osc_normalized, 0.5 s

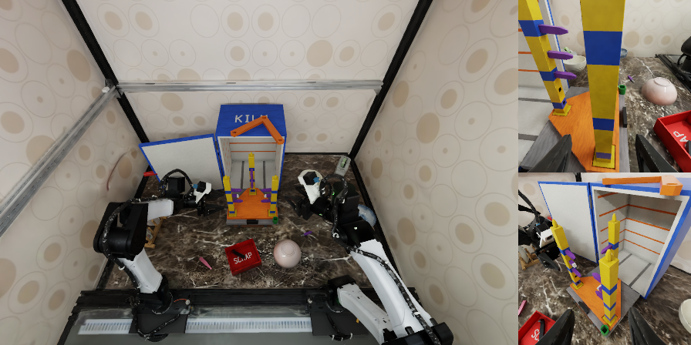R 270 -152 300, 67 69 -28, 71 -70 -5, 49. L 337 118 149, 10 -98 -17, -99 -10 -1, 59. Camera -145 -36 907, 64 0 -77, -1 -100 0

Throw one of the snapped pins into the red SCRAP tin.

[-0.219, 0.096, -0.340, 0.062, -0.067, 0.274, 0.23, -0.005, -0.001, -0.002, 0.000, -0.001, -0.003, -0.27]
